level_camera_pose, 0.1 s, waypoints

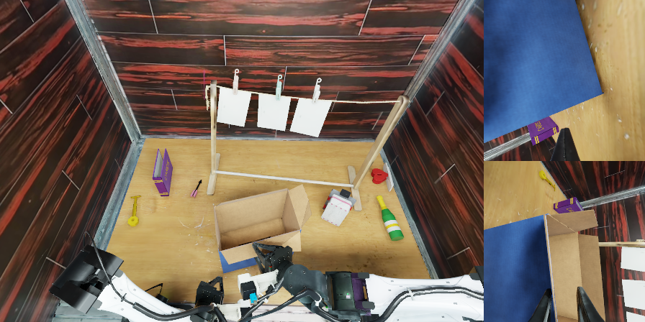R 39 663 232, -64 37 67, -2 -88 47, 27. L -67 781 188, 25 50 82, -15 86 -48, 0. Camera 893, 0 78 63, 100 0 0
R510666308436537567498412547027 L483695297525550582485586452000

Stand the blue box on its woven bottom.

R513666305437539567497412548028 L483695297525550583484586452001
